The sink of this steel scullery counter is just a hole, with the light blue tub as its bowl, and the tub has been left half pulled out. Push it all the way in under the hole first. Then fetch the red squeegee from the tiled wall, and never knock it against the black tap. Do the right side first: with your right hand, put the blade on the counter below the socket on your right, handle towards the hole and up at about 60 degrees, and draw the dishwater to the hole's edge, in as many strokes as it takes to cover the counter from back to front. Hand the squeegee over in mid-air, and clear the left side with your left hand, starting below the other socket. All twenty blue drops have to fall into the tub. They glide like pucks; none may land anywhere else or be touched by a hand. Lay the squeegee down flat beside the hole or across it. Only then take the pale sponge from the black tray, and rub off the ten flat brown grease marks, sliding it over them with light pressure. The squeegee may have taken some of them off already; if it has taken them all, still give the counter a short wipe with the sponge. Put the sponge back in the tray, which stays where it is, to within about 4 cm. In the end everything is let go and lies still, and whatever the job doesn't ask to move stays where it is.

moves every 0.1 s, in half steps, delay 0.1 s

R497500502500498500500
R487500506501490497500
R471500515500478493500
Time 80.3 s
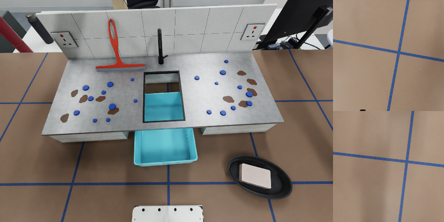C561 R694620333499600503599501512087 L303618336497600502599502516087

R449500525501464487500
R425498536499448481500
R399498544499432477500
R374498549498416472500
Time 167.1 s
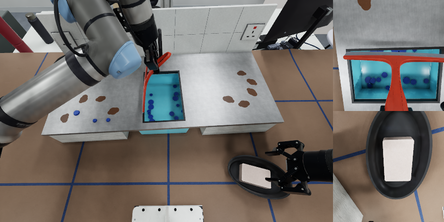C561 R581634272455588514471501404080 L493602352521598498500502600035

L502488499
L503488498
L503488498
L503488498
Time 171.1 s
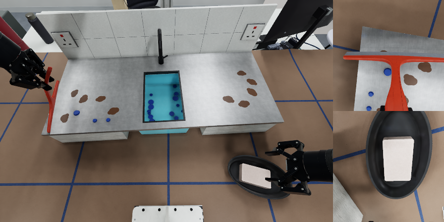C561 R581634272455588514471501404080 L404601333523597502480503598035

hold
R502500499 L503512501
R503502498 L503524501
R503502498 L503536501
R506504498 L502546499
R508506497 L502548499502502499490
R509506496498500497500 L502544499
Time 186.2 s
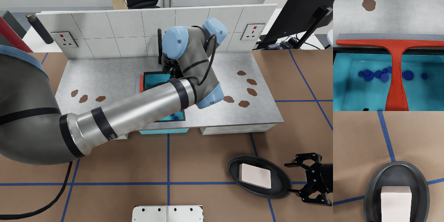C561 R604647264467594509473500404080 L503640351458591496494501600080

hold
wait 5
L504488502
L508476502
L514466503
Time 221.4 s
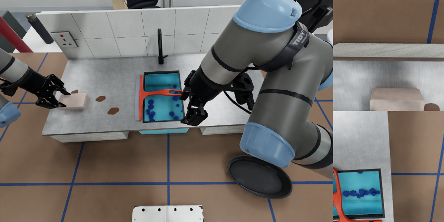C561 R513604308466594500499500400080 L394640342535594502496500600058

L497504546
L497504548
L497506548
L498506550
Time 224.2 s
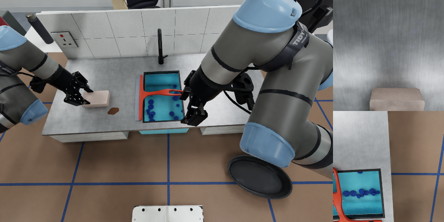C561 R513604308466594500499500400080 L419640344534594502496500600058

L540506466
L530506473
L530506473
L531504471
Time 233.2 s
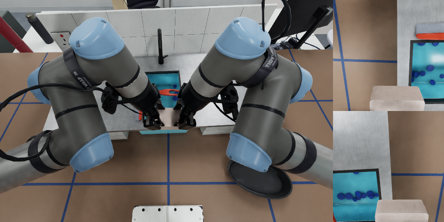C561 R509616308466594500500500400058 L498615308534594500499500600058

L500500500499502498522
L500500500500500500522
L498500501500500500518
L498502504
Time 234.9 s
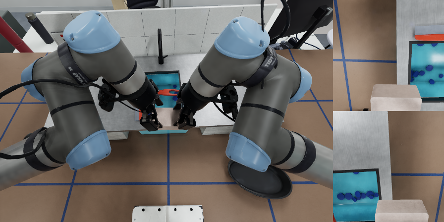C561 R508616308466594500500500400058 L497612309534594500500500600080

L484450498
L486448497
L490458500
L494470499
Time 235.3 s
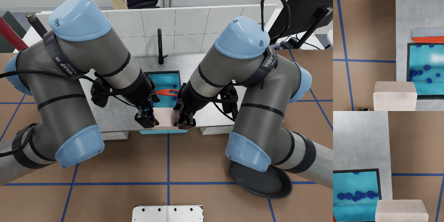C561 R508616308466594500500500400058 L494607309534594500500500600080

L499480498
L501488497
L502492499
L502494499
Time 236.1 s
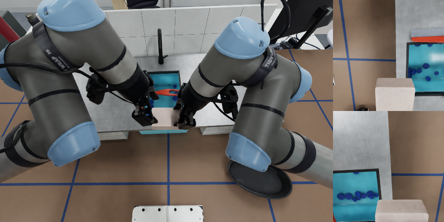C561 R509616308466594500500500400058 L494604308535594500500500600080

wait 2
R508508497
R527532489500502500490
R556566476500506500490
R593604456500508500490
R633636436500512500490
R673658416501516497490
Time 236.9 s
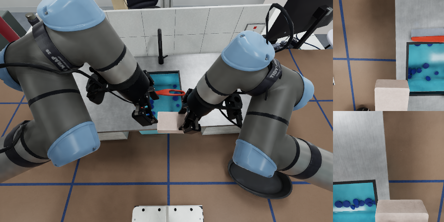C561 R515623306466594501498500400058 L494604308535594500500500600080

R643624429501514497490
R670624416499516498490
R694616402500516500490
R728610384500518500490
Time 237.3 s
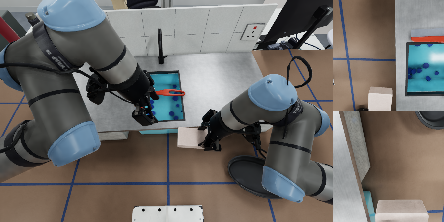C561 R534640297467594503491500400058 L494604308535594500500500600080

R687580405500514500490
R699562398500516500490
R704540398501518502490
R714522395501518502490
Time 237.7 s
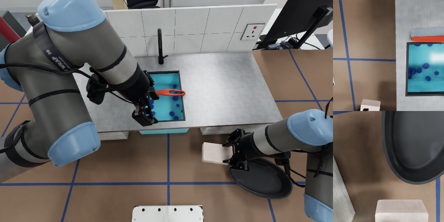C561 R558651285468594505484500401058 L494604308535594500500500600080

R714504398501518502490
R694486409499518503490
R662476426499514503490
R620474445499512503490
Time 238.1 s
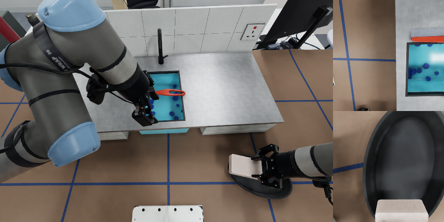C561 R584653273467594508477500403058 L494604308535594500500500600080

R576480465500508500490
R543488481
R522494490
R511496495
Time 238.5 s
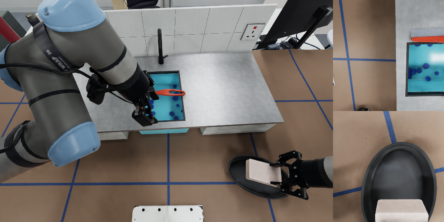C561 R595651268467594509473500404058 L494604308535594500500500600080

R505498497
hold
hold
hold
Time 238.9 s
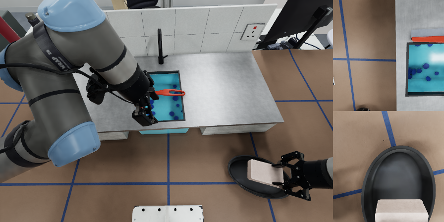C561 R596650267468594509472500404058 L494604308535594500500500600080

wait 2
R498512501
R498524501
R498536501
R498546501
R498550501
R498550501
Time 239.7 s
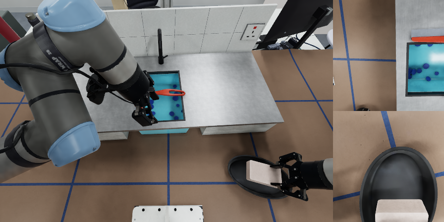C561 R596654267468594509473500404058 L494604308535594500500500600080

R498540501
R498540501
R498540501
R500544500
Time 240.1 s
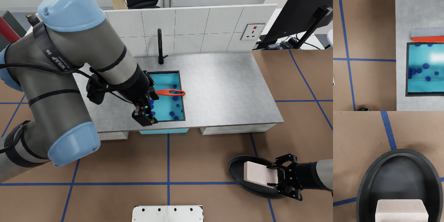C561 R596659267468594509473500404058 L494604308535594500500500600080

R500548500
R500550500
R498552501
R498540501
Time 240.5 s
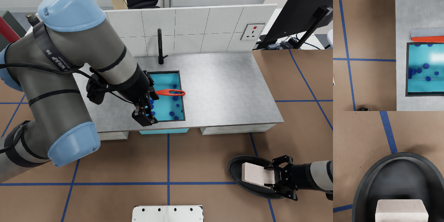C561 R596664267468594509473500404058 L494604308535594500500500600080

R498536501
R498532501
R498524501500500500519
R498518501500500500519
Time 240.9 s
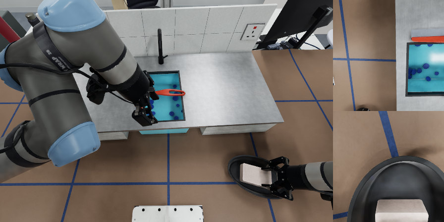C561 R596669267468594509473500404058 L494604308535594500500500600080

R498512501500500500519
R498506501500500500519
R498504501500500500517
hold
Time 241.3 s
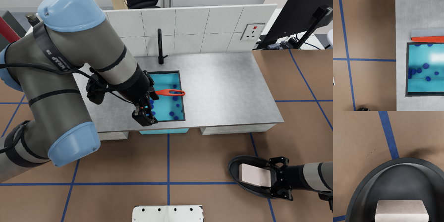C561 R596670267468594509473500404076 L494604308535594500500500600080

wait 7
R502488499
R504476499
R506464498
R511456498
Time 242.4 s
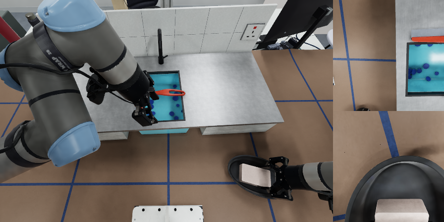C561 R596669267467594509473500404077 L494604308535594500500500600080

R511454498
R511452498
R511450498
R511450498
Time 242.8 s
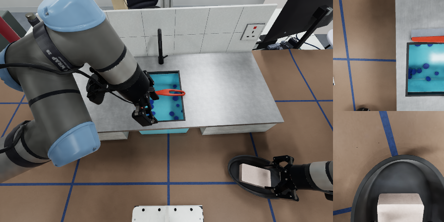C561 R597664267467594509473500404077 L494604308535594500500500600080

R508462497
R509462496
R509460496
R509456496
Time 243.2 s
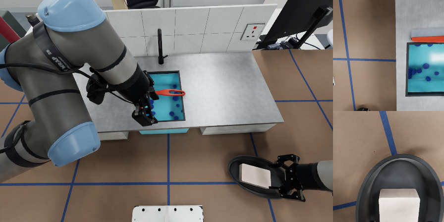C561 R598659267467594509473500404077 L494604308535594500500500600080

R511452498
R511452498
R511450498
R511450498
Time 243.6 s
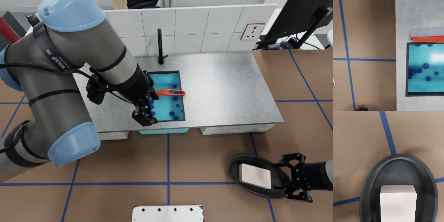C561 R599654266467594509473500404077 L494604308535594500500500600080

R511450498
R508462497
R506472498
R503484498
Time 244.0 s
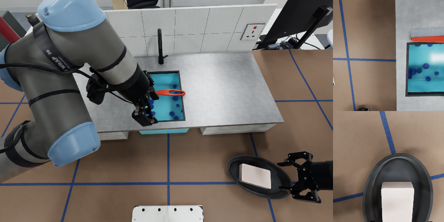C561 R600648266467594509473500404077 L494604308535594500500500600080

R502492499
R502496499
hold
hold
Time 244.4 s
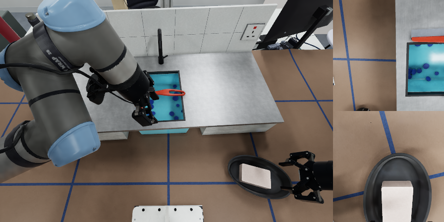C561 R600647266467594509473500404077 L494604308535594500500500600080

hold
hold
hold
hold
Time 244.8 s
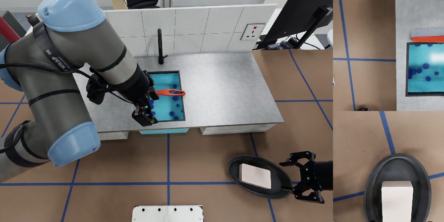C561 R600647266468594509473500404077 L494604308535594500500500600080

hold
hold
hold
hold
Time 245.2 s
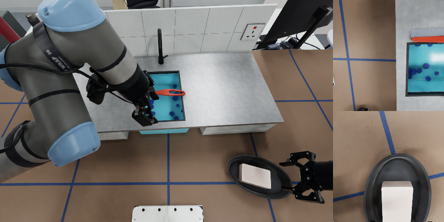C561 R600647266468594509473500404077 L494604308535594500500500600080

hold
hold
hold
hold
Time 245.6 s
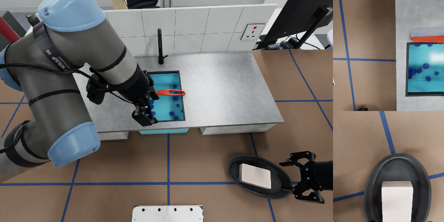C561 R600647266468594509473500404077 L494604308535594500500500600080

done
